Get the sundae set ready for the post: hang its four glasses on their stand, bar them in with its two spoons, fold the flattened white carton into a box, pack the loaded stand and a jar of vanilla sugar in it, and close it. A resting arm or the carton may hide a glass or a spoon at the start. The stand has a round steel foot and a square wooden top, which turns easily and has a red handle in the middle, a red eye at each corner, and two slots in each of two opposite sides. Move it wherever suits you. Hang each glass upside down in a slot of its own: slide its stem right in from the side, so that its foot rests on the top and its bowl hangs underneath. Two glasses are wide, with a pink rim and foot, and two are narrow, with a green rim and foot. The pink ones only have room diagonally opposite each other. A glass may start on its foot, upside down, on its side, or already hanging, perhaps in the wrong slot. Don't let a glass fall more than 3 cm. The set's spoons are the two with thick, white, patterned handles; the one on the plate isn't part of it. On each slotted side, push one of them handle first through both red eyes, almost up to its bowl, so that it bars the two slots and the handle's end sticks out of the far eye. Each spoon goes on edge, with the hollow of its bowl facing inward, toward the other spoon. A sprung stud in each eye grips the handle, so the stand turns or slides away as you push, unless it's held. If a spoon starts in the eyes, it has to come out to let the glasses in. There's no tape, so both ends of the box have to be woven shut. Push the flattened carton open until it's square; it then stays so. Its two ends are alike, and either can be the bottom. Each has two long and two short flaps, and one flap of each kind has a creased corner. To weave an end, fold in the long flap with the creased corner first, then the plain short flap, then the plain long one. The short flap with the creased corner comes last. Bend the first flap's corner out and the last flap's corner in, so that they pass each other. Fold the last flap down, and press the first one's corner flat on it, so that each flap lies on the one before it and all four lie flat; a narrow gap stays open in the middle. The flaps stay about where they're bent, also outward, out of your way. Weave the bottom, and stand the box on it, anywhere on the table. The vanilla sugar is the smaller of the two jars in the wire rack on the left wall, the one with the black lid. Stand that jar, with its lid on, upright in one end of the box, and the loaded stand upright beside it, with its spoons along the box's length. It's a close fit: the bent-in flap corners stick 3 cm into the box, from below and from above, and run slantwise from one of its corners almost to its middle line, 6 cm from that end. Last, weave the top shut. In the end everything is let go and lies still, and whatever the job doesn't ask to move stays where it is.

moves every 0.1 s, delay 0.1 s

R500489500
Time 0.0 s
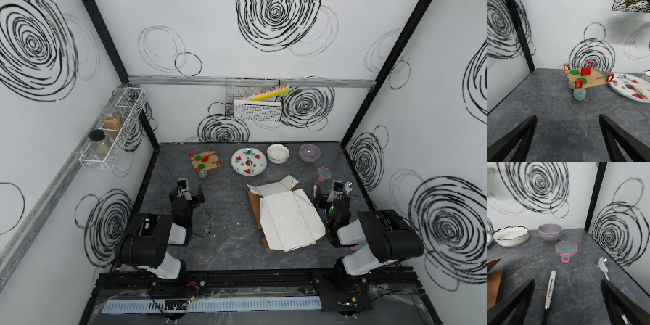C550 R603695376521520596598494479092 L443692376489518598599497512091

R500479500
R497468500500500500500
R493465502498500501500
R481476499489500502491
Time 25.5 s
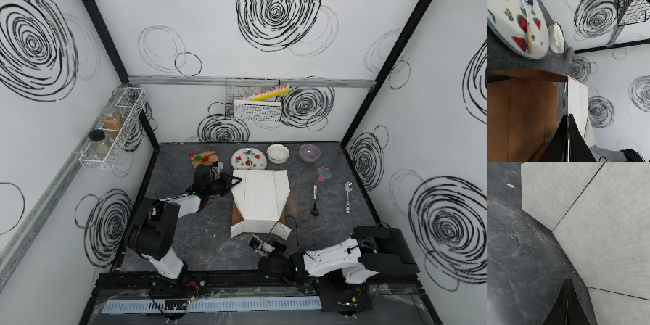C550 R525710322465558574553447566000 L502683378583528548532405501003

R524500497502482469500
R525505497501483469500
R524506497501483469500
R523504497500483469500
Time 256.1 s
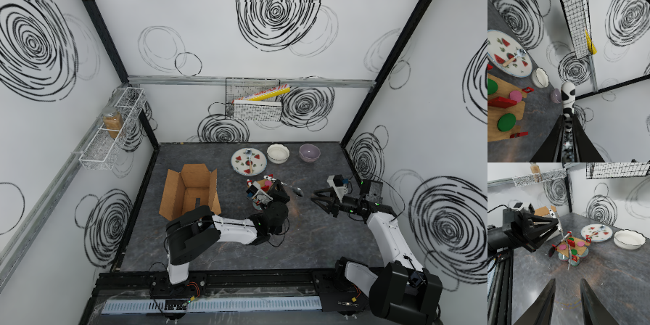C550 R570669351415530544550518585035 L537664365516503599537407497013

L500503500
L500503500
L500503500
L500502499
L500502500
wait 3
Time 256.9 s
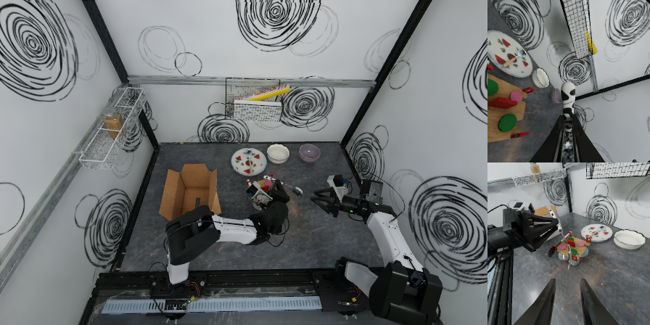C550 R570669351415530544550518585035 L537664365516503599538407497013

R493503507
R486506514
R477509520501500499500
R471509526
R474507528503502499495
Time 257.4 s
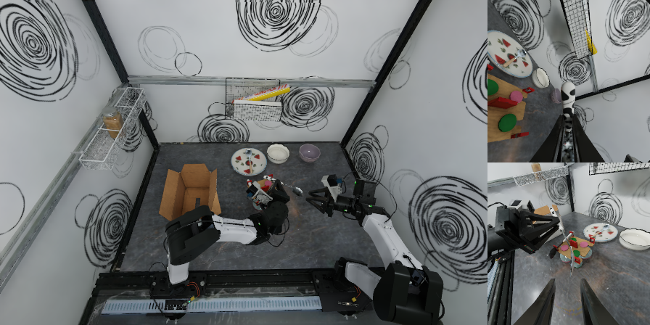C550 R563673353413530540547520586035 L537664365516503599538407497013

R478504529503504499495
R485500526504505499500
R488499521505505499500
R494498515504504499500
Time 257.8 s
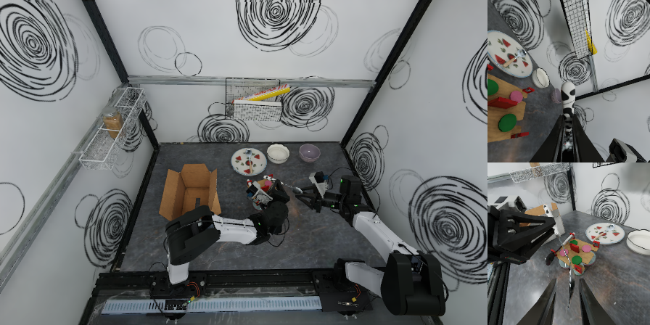C550 R557675358414530540547521586032 L537664365516503599538407497013

R498498511504504499500
R500498509503503499500
R499498507503502499500
R499499506502501499492
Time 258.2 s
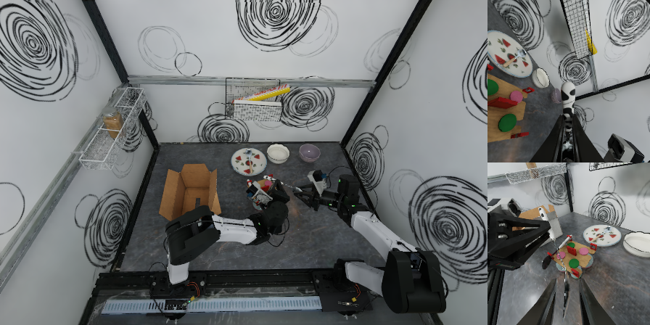C550 R556675360415530543549520585032 L537664365516503599538407497013

R499500505502501499492
R499500504502501499484
R499499503502501499485
R499499502501500499488
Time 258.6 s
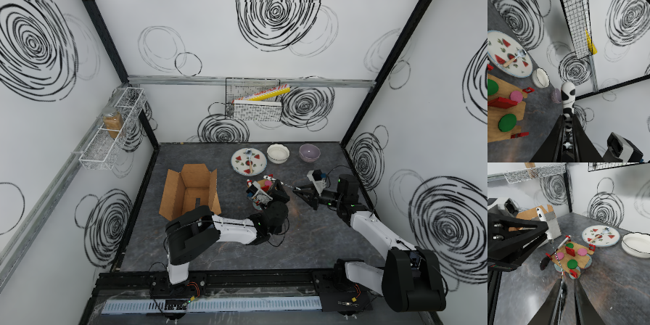C550 R556675360415530543549518585011 L536664365516503599538407497013

R501500502501501499491
R502500502501501499493
R501499500501499500494
R500499498501498500495
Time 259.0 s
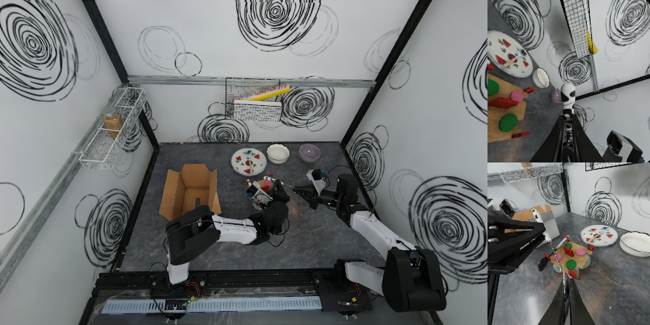C550 R556675361416530545552519584006 L537664365516504599538408497013

R499499498501498500495
R498499497
R498498497
R499499498
R499499498
R499498498
R498499498
R499499498
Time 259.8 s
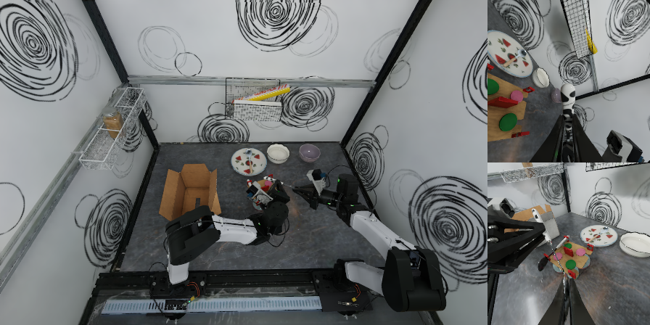C550 R557675361416530545551518584006 L537664364516504599538408497013

R499499498
R499499498
R499499498
R499499498
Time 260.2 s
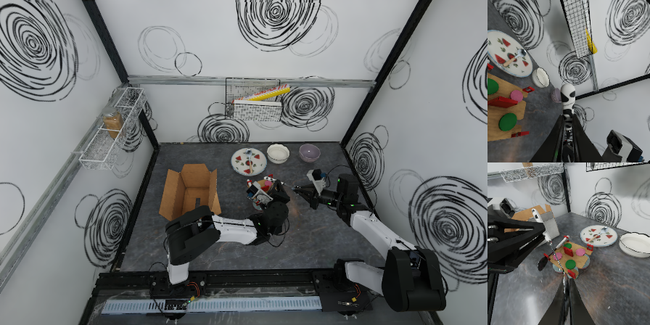C550 R557675361416530545551517584006 L537664364516504599538408497013

R499499498
R499499498
R499499498 L500500500500500500528
R499499498 L500500500500500500528
R500500501 L500501500500500500517
R502500505499504500495 L501502499
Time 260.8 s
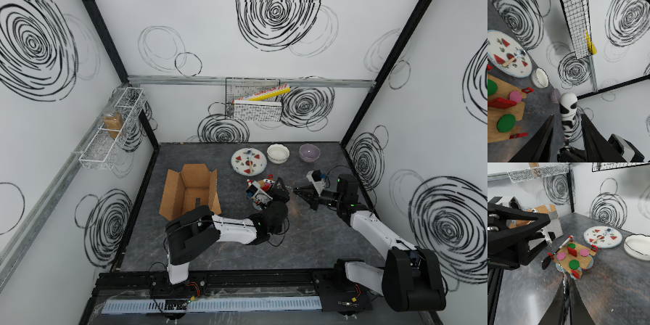C550 R555675359414529541547518587006 L536664365516503599537407497039

R503500506499504499495 L501502499
R503500506500504499495 L501503499
R503500506500504499495 L499503488
R502500505500504500495 L497502477
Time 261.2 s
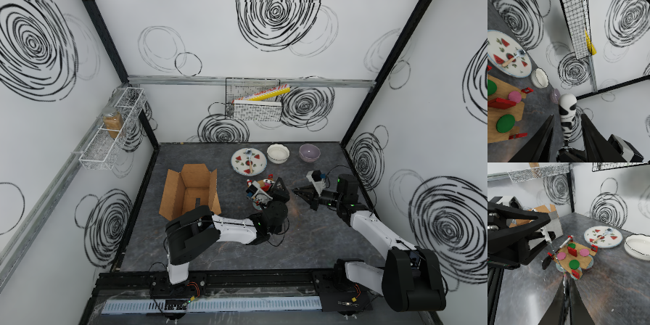C550 R556675360414530542548518586006 L536664365516503599537407497039

R501499504 L494501467500500502500
R500499502 L494495461500501501500
R509504500500502497495 L492494475500505505500
R518508499499503495495 L491497490500510511500
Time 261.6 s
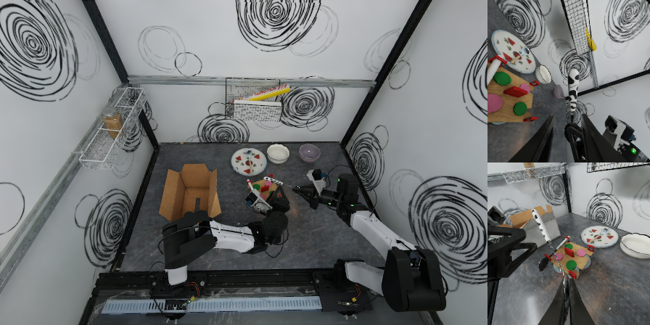C550 R556674361416530545551517584006 L536665354520504598539408496039

R534515498497507490495 L492503504500518521500
R546520498496509487495 L495508511500525528500
R545519497497508486495 L499511512500531533500
R539519495496506486495 L504514509499535536500
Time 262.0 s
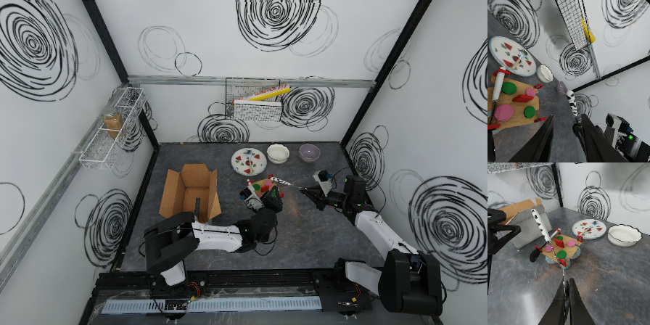C550 R569679362424539553561514578006 L530665358533510594555417489039

R534519493496504487495 L508517505499538538500
R534518493496504488495 L508521503498539539500
R541521494495506487495 L508522501498540539500
R546524494494507486495 L508517501498541538500
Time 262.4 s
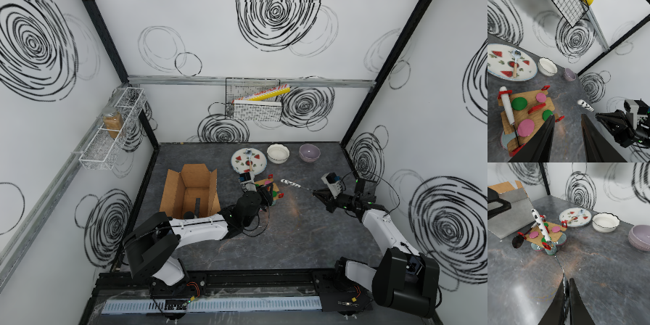C550 R581683362435549558569507572006 L528671364553529580575440472039

R541522494495506487495 L508512500499541536500
R532518494495504489495 L505513499498542536500
R517511494497500493495 L503519498497541537500
R508506495498499496495 L501527497496541538500
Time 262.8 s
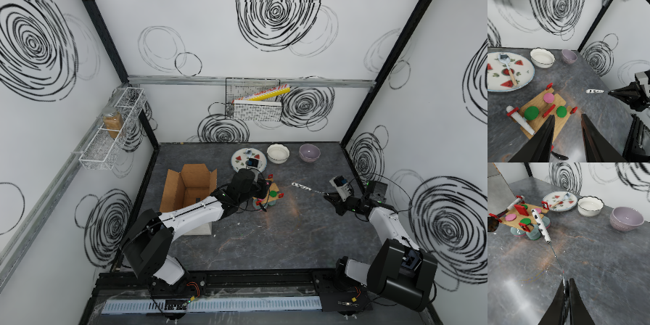C550 R593689362446558561575501566006 L528670370564549560577466446039

R502503496 L497531495495540539500
R500502496 L494530495495540538500
R500502497 L491527495495539537500
R500501497 L488527495494538537500
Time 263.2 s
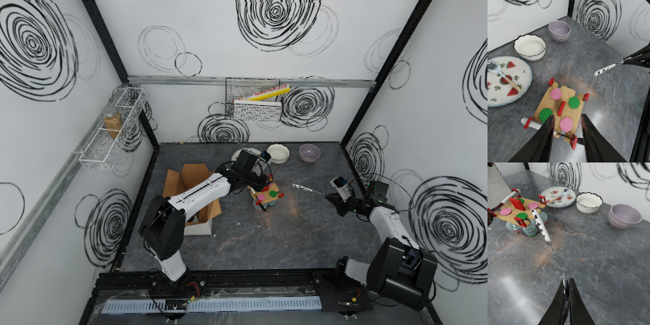C550 R593689361447560560575499567006 L528675374558572537562490422039

R500501497 L486525492494533532500
L485523490494528528500
L486518486494519519500
L489512488495512512500
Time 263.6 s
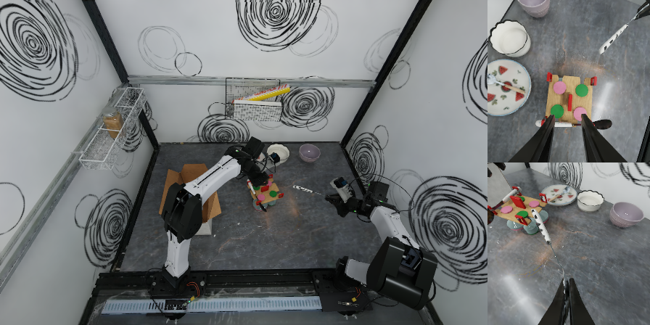C550 R593690360447561559574500567006 L526680375545587520540501408039

L491508490496506507500
R499498501 L495504495498503504500
R499498501 L498503499499502503500
R499498501 L499502500
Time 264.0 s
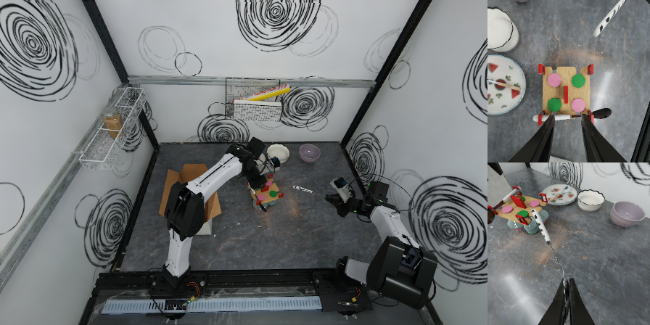C550 R593690361446560559574500567006 L524681372541590516535500406039

R499499500
L500503500
hold
hold
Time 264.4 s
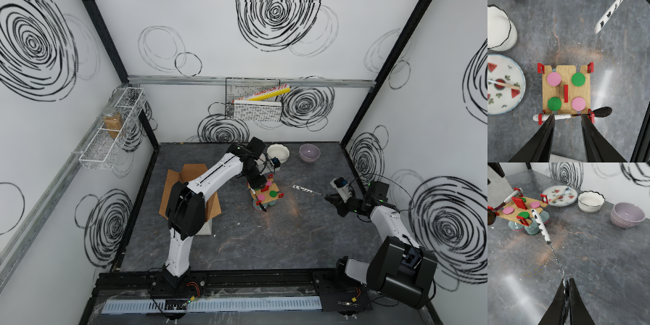C550 R593689361446560559574501567006 L523682372540590515534500406039

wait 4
L503508502
L506517504
L511528506500499499494
L514538506499499500494
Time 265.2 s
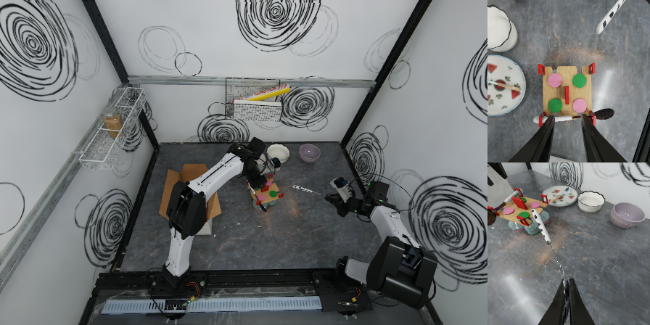C550 R593689361446560559574501567006 L525684374540590516535501406037

L515539505499499500488
L515534505500499499491
L514525502501500499495
L512518501
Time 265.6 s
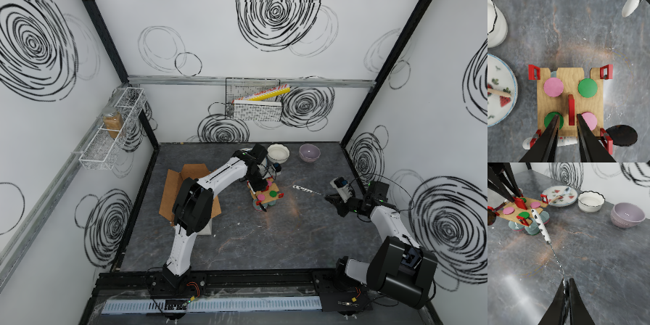C550 R593689361446560559574501567006 L527695376539591515535500406026

L509512500
L505509498
L503508497
L502508496
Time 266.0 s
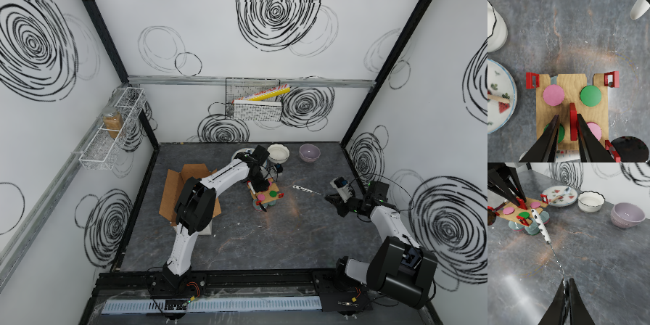C550 R593689361446560559574501567006 L529696377540590517535502406026

L502509495
L502508495
L501507495
L501504497
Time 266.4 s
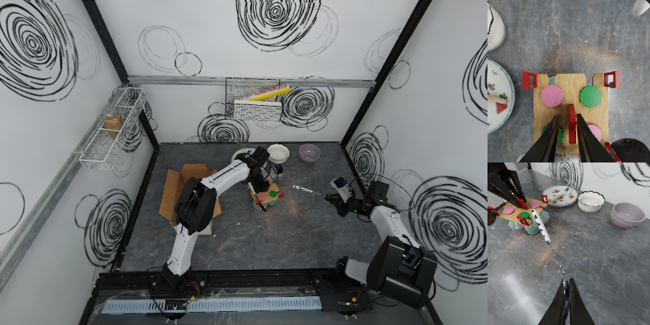C550 R593689361446560559574501567006 L529698376540590516535501406026

L501502499
hold
hold
hold
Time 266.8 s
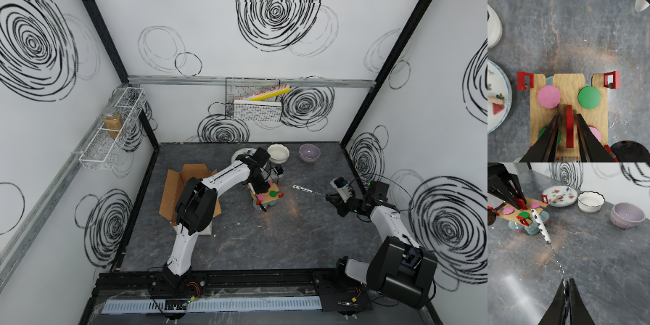C550 R593689361446560559574500567006 L530698376540590516535501406026

hold
L500500500500500500474
L500500500500500500474
L499500500500500500491
L499500500500500500492
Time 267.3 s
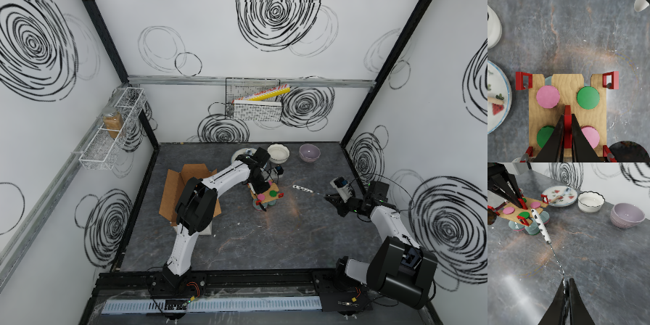C550 R593689361446560559574500567006 L530698376540590516535501406008

L499500500500500500492
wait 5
L500499500500493500492
L500499501499486500492
L499499501499476500492
L498498501499469500492
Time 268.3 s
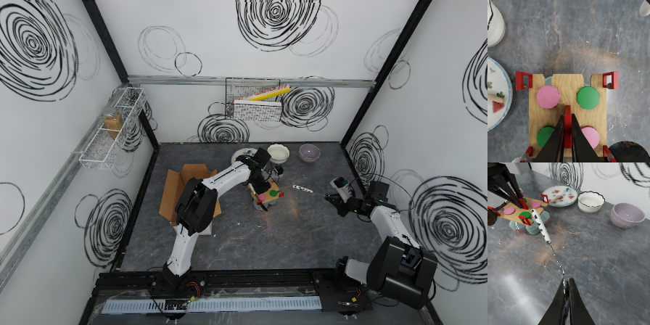C550 R593689361446560559574500567006 L530698376539590519543501410008

R500509501499501500495 L497498501499464500492
R501517502499503500495 L497498501499461500492
R501528504499505500495 L496499501499460500492
R504534506499507500495 L494499501499459500492
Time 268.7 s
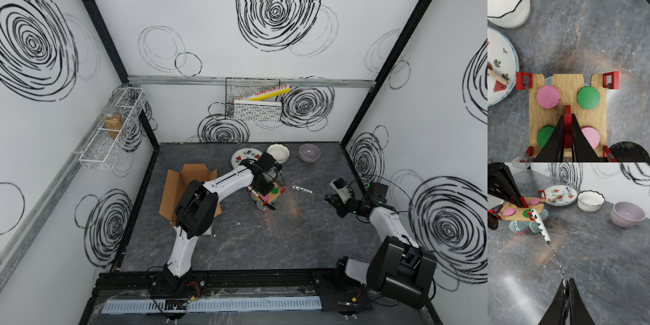C550 R593693360447559560575501566006 L531698377530590531571501429008

R501532510500507499495 L493499501499464500492
R498526514501506498495 L493499501499469500492
R493513516502504497495 L494499501499478500492
R491505517502504498495 L495500500499486500492
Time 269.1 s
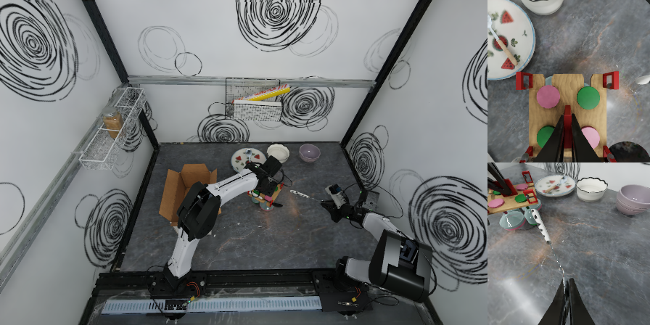C550 R591703361448560561578503563006 L530698377520590539588501453008

R495500514502503498495 L495500500499492501492
R500501509501503499495 L496500499499495501492
R503503505499503499495 L497500499498497502492
R502504503499503499495 L497500498498498502492
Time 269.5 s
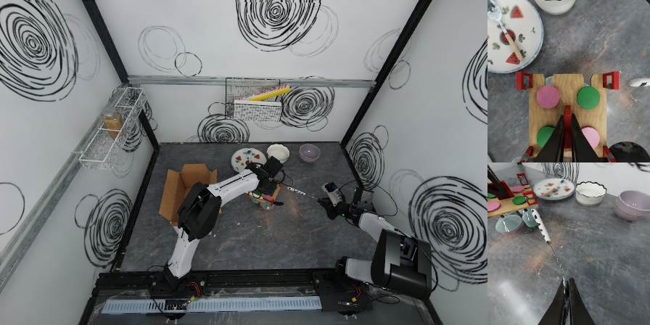C550 R589701364449559563578501562006 L529698377519589541591500458008

R502505502 L498500498
R501505502 L498500498
R501504502
R500503501
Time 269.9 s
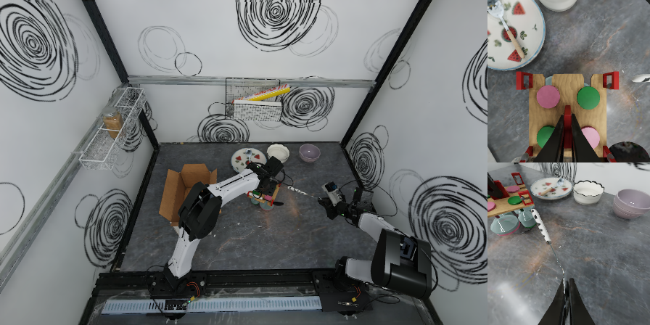C550 R590702364451560564580501561006 L529698377516590540591501459008

hold
hold
hold
hold
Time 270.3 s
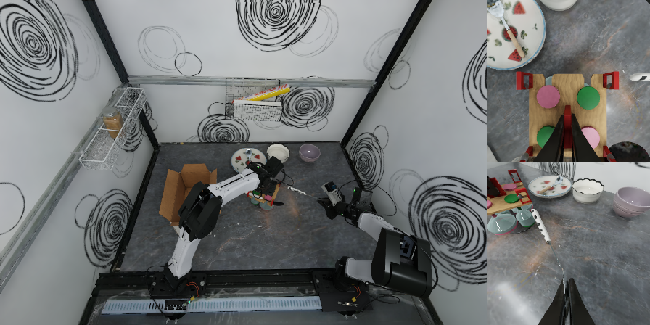C550 R590703365452560564580501560006 L529698377516590540591501460008

R497497501
R495494502
R493492503501500501495
R494489504502501502495
R494486505503501502495
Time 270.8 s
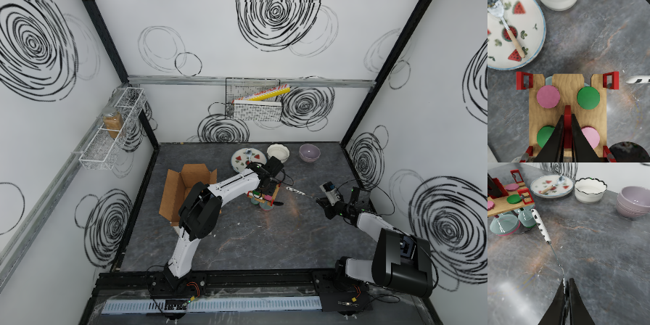C550 R588703365451560563579502561006 L529698377516590540591501460008

R494486506503501502495
R497488505503501501495
R500491505
R501491504
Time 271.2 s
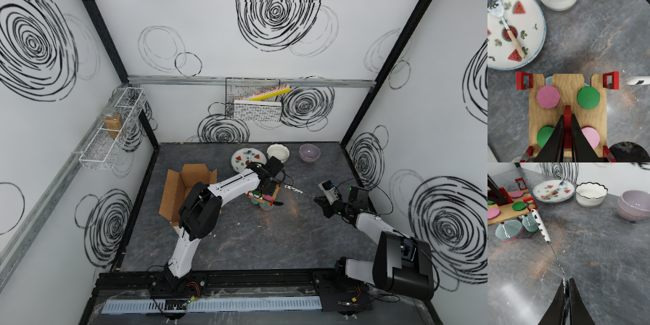C550 R586701365450559563580503560006 L529698377516590540591501460008

R501492504
R501492504
R501492504
R501493503
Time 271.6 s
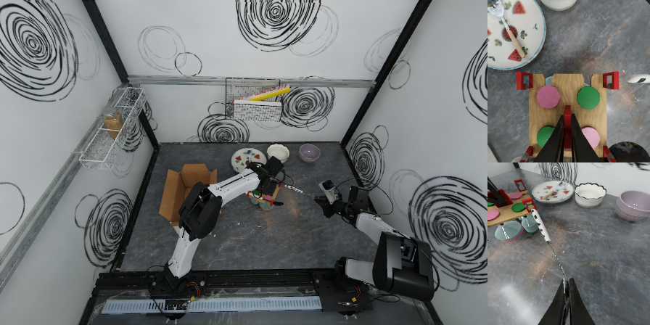C550 R586701365450559564580503560006 L529698377516590540591501460008

R501494503
R501495503
R501497503
R501497502
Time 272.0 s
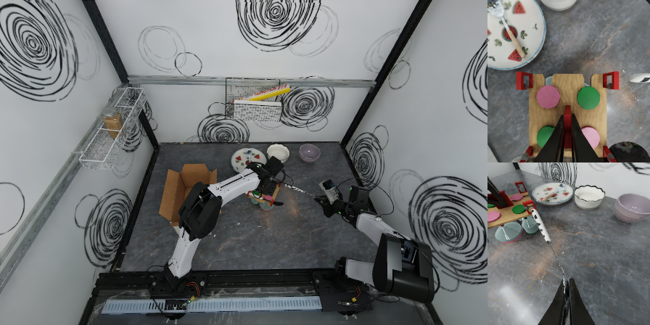C550 R586699366450558565580502560006 L529698377516590540591501460008

R501498502
hold
hold
hold
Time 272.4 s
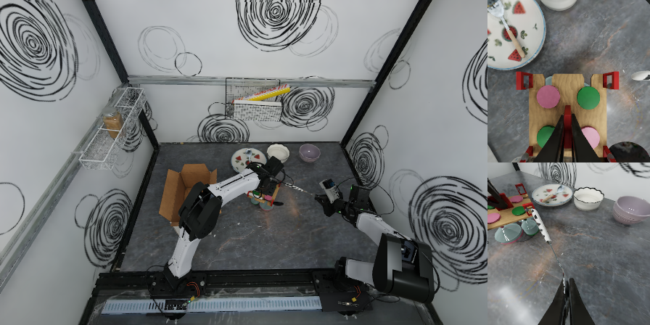C550 R586699366450558565580501560006 L529698377516590540591501460008

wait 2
R497501501
R494501502
R491501504
R490501505
R491502505
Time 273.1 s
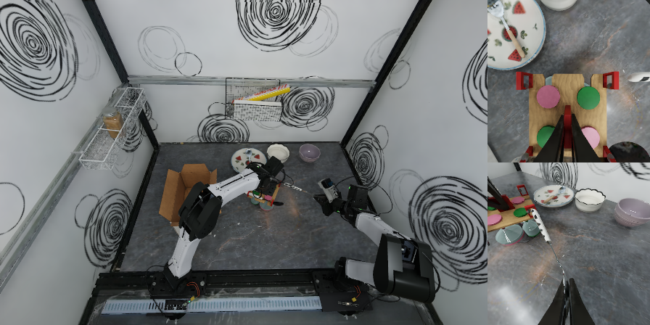C550 R584698367450557565579501561006 L529698377516590540591501460008

R492503505
R492502506
R492502506
R489502507
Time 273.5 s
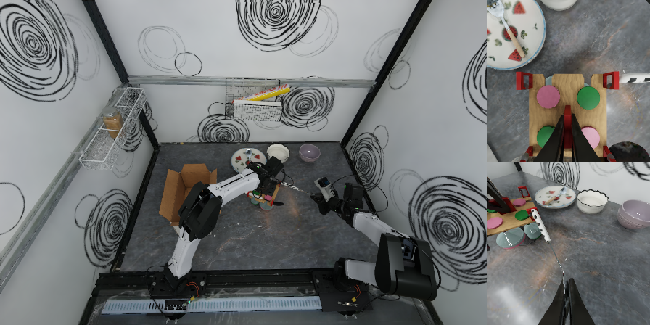C550 R581699368450558565580501560006 L529698377516590539592501460008

R484501509
R478498512
R475496515
R472495517 L502500500
